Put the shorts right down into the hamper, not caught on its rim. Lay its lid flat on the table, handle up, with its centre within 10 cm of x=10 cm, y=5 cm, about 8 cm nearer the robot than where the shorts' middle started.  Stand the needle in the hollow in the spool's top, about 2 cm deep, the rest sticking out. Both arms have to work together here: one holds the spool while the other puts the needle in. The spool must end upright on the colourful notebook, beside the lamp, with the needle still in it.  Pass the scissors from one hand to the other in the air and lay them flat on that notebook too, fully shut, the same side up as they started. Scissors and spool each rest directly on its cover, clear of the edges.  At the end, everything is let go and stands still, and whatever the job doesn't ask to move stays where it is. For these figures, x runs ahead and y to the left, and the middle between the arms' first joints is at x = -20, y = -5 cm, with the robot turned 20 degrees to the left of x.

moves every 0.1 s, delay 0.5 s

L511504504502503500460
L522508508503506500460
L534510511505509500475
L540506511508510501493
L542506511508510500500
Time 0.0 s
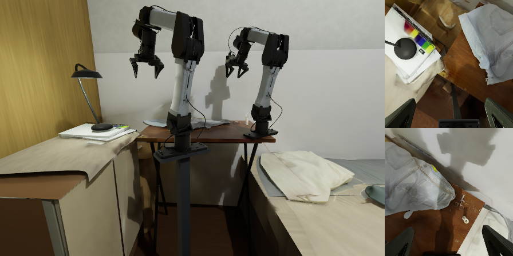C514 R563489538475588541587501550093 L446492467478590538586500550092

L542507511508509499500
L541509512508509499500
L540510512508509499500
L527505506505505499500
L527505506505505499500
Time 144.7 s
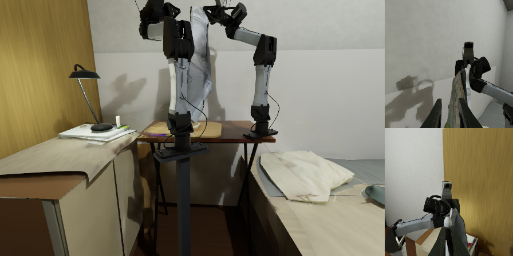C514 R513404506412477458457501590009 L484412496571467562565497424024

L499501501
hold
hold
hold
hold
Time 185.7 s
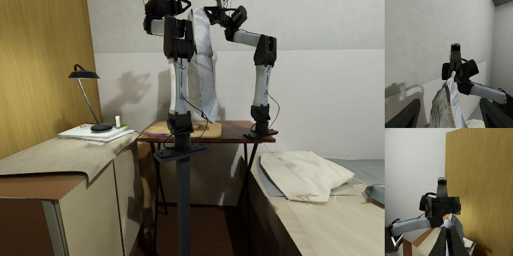C514 R514405506414471457456496590009 L493408492579471555558502418080

R501492501493500508492
R501493501494500506492
R502494500496500504492
R502495498497500504492
R502495497498499503492
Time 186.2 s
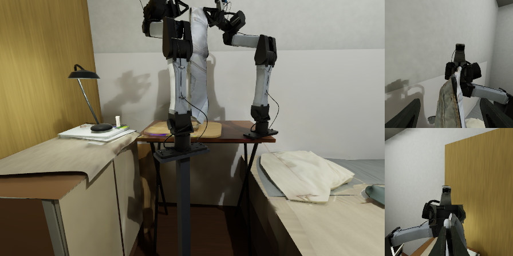C514 R513404506418460459456498590009 L491411496578473556558498418080

R502495498498499503492
R501496499
R500498500
hold
hold
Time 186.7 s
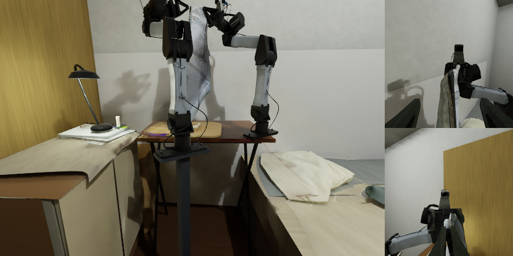C514 R513404507419456461457500590009 L491411496578473556558498418080

hold
hold
hold
hold
hold
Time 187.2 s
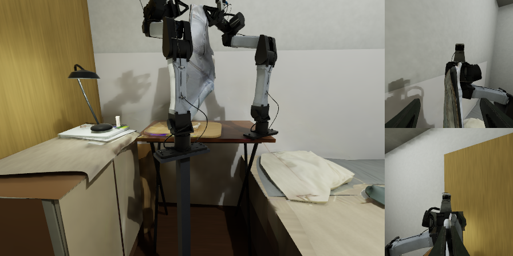C514 R514403507420454461456501590009 L491411496578473556558497418080

hold
hold
hold
hold
hold
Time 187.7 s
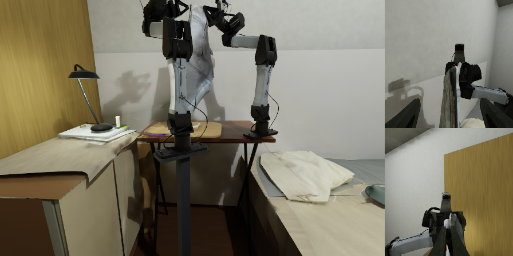C514 R514403507420454462456501590009 L491411496578473556558497418080

hold
hold
hold
hold
hold
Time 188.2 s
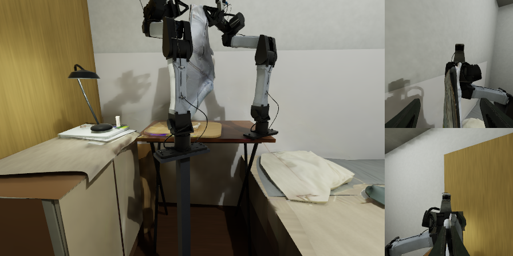C514 R514403507420454462456501590009 L491411496578473556558497418080

hold
hold
hold
hold
hold
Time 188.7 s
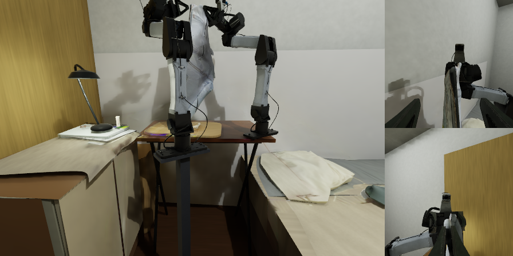C514 R514403507420454462456501590009 L491411496578473556558497418080

hold
hold
hold
hold
hold
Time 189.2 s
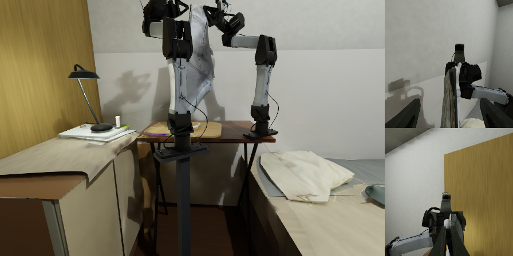C514 R514403507420454462456501590009 L491411496578473556558497418080

hold
hold
hold
hold
hold
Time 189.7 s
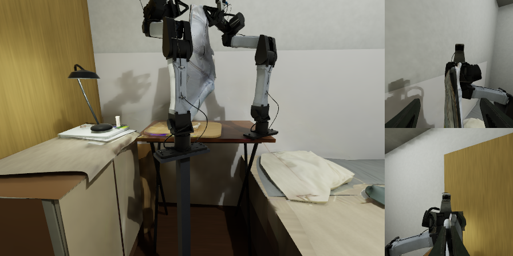C514 R514403507420454462456501590009 L491411496578473556558497418080

hold
hold
hold
hold
hold
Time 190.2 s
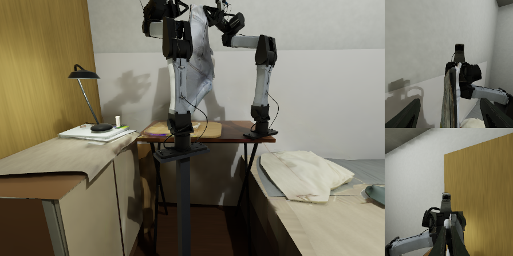C514 R514403507420454461456501590009 L491411496578473556558497418080

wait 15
L507500504
L513499508
L521497508503500502500
L527493502508499504500
L522490494511498506500
L520487491513497506500
L518487493511497505500
L519488494509498504500
L515488492509498504500
L514488491509498504500
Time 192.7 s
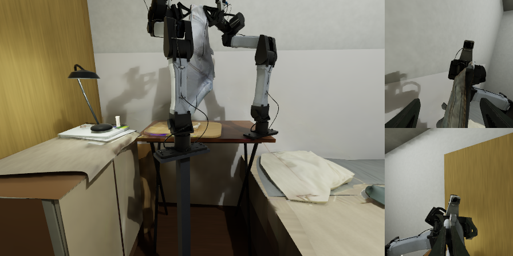C514 R514403507420454461456501590009 L495414504578475557556487418080

L513488491508499503500
L514489491507499503500
L514490492506499502500
L513491494505499502500
L511490492506499502500
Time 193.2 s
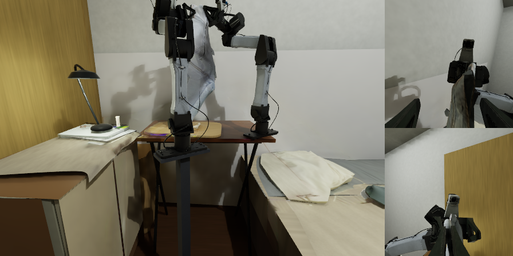C514 R514403507420454461456501590009 L500413506578475558557491419080

L508490490506499502500
L506492491505499502500
L505493491504500501500
L505493490503500501500
L506493490503500501500
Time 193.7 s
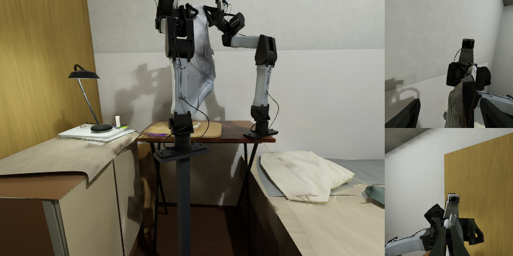C514 R514403507420454461456501590009 L503412507578474557558493419080

L505494491
L504494491
L502496495
hold
hold
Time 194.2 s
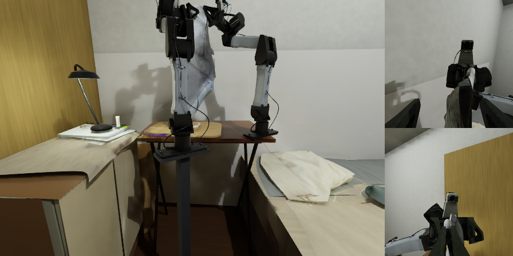C514 R514403507420454461456501590009 L504411506577473557558495419080

L499502502
L499502502
L499502502
L499502502
L499502502
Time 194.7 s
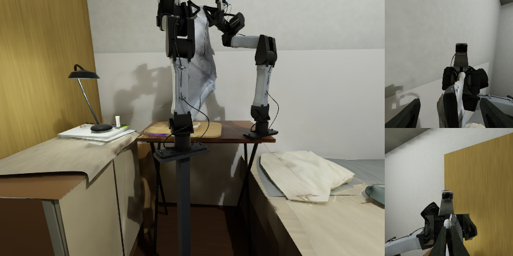C514 R514403507420454461456501590009 L505409504578473557558498419080

L499502502
L499502502
L500502502
L500502501
L500502501
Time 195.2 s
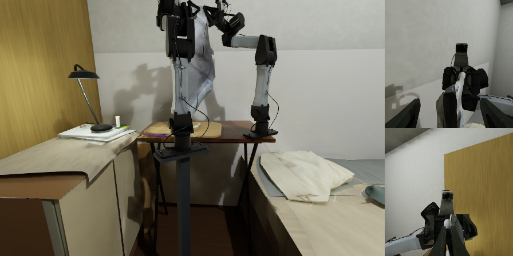C514 R514403507420454461456501590009 L505409504578473557558498419080

L500502501
L500502501
L500502501
L500502501
L500502501
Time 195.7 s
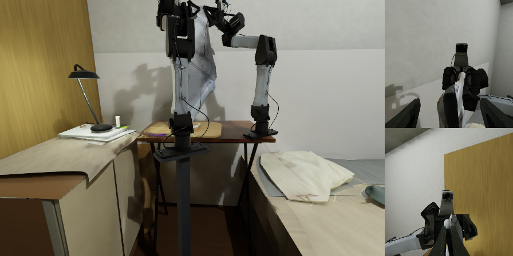C514 R514403507420454461456501590009 L505409504578473557558498419080

L499502501
L500501501
hold
hold
hold
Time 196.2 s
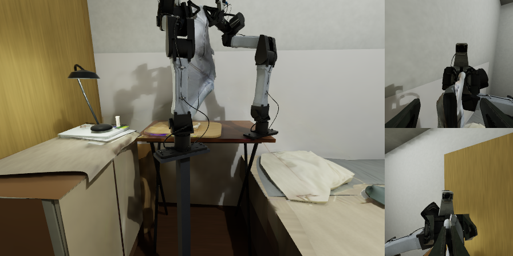C514 R514403507420454461456501590009 L505410504578473557558498419080

hold
hold
hold
hold
hold
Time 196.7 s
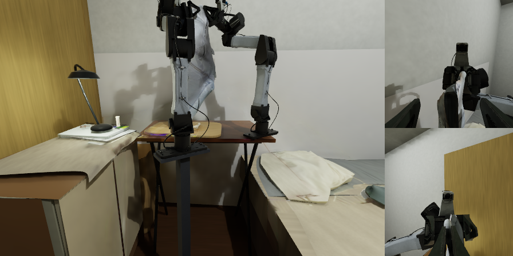C514 R514403507420454461456501590009 L505410504578473557558497419080

hold
hold
hold
hold
hold
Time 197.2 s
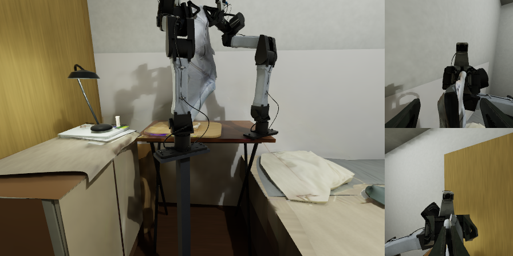C514 R514403507420454461456501590009 L505410504578473557558497419080

hold
hold
hold
hold
hold
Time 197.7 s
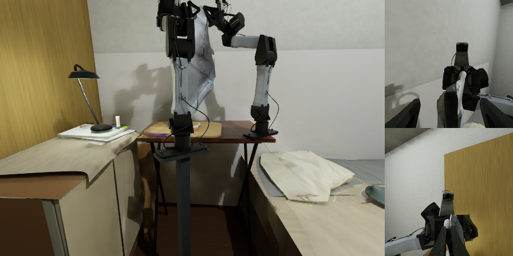C514 R514403507420454461456501590009 L505410504578473557558497419080

hold
hold
hold
hold
hold
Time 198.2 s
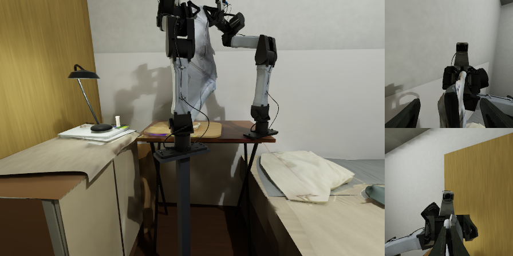C514 R514403507420454461456501590009 L505410504578473557558497419080

hold
hold
hold
hold
hold
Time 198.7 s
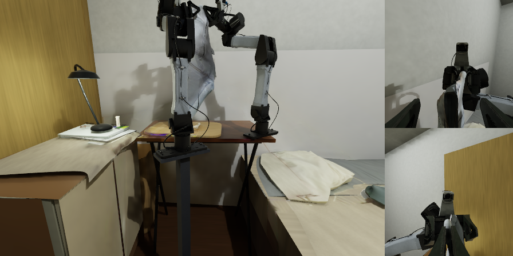C514 R514403507420454461456501590009 L505410504578473557558497419080

hold
hold
hold
hold
hold
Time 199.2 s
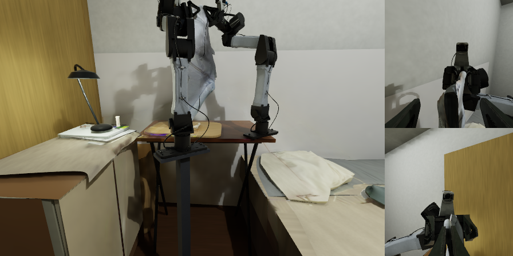C514 R514403507420454461456501590009 L505410504578473557558497419080

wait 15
L500500500500500500460
L500500500500500500460
L500500500500500500460
L500500500500500500460
L500500500500501500470
L497500503501499500489
L496500503501498500491
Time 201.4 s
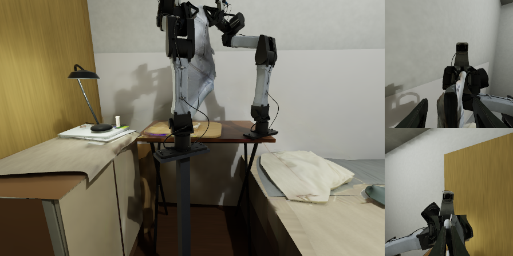C514 R514403507420454461456501590009 L505410504578473557558497419041

L497500503501498500491
L497500503501499500491
L498500503
L498500503
L498500502
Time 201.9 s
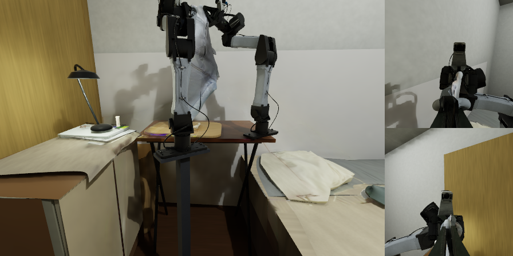C514 R514403507420454462456501590009 L506410503579474556557496418010

L498500502
L498500502
L499500502
L499500502
L499500502
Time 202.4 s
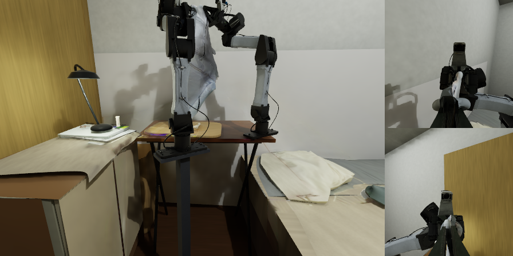C514 R514403507420454462456501590009 L506410504579473556557497418010

L499500502
L499500502
L499500502
L499500502
hold
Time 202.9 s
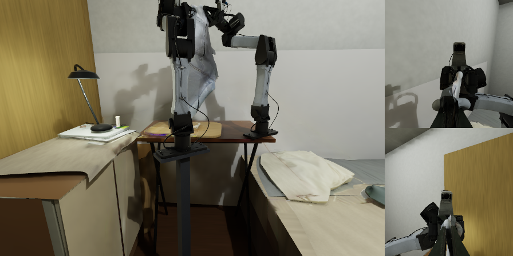C514 R514403507420453462456501590009 L506410504579473555557498418010

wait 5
R500500499501500500527
R500500499501500500527
R500500499500500500518
R499502501 L504495489502501502491
R498503502 L507492483503502502491
R497504503 L507492483503502502491
R505505507500502495500 L506493484503502502492
R514506511501505492500 L506494485503502502492
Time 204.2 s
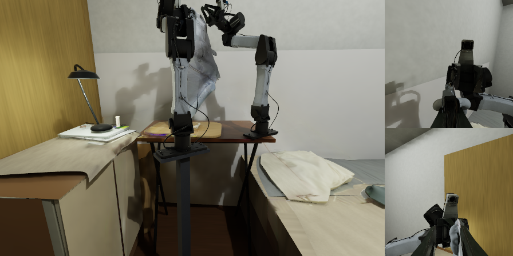C514 R514402506421453461456500590034 L504412509577473558559493419010

R524510514503509488500 L493496485501497502492
R530513513503512486500 L480500487499492501492
R529518510502514485500 L465503490498486500492
R526524510501515485500 L459504492498483499492
R519524510503512488500 L464505497499485499492
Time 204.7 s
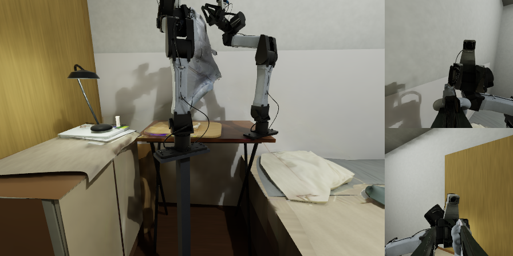C514 R516402507419455463459499591034 L505410505577472557559497419010

R520526514504514489500 L461505503499482499492
R523529519502517487500 L456505509499479499492
R523528518503517488500 L451504515500475499492
R521522510508514490500 L451501518503473501492
R512516506508507493500 L453497518505472502492
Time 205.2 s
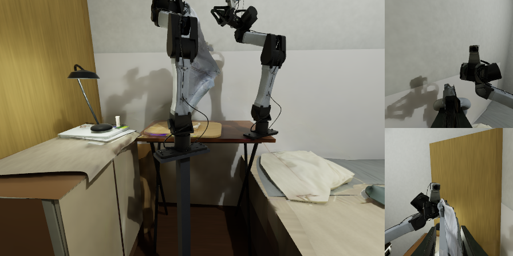C514 R528405510407468480478502598034 L494408498568473569571499430010

R505513506505503495500 L454492516506471504492
R500513509501501497500 L454490516506470505492
R500511510499500497500 L452490517505470505492
R500510509498500498500 L449493520504470504492
R500510509497500498500 L446497523502470503492
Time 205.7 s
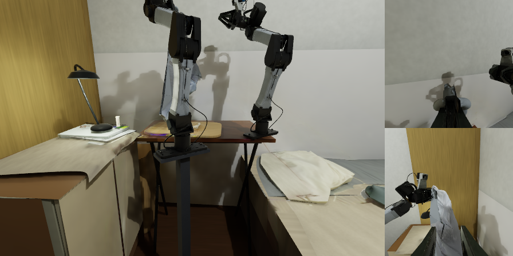C514 R537411514402480499499501600034 L476411502542476587589492455009

R500508509497500498500 L444500525501470503492
R500505506 L444501525501470503492
R500503504 L446500525501471503492
R500502503 L448500524501472503492
R500501502 L463500520501480503492
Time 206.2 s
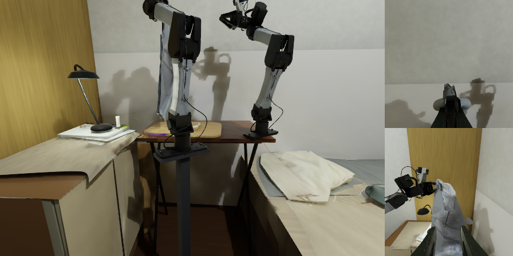C514 R537413515402482499499500600034 L460409507509474596599495489009

L464501520500481503492
L463500521500481502492
L469498519501484503492
L467502522500484502492
L464503524500483502492
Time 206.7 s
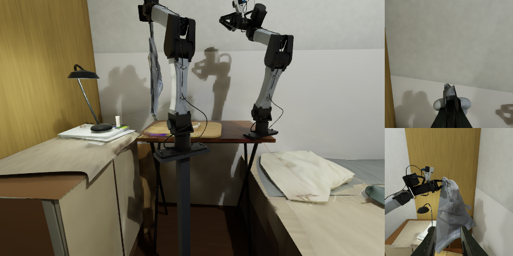C514 R537414516401483499499500600034 L442411514478474594597496522009

L468501523500485502492
L466506524499485502492
L465509525499484502492
L465509525499484502492
L465516526499486502492
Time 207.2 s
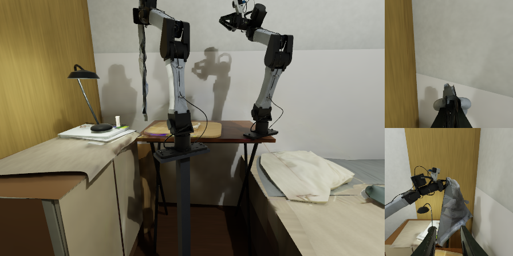C514 R537414516401483499499501600034 L428411519456474586589497545009

L466521525499487502492
L467524525499488502492
L477517520499492502492
L479519519500495502492
L480521518501496503492
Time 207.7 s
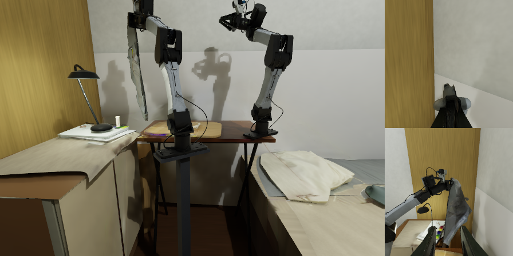C514 R537414516401483499499501600034 L413415527438474574577498564009

L478527521500496503492
L480533523496498501492
L475548528494498499492
L472554529494499499492
L470556528495498499492
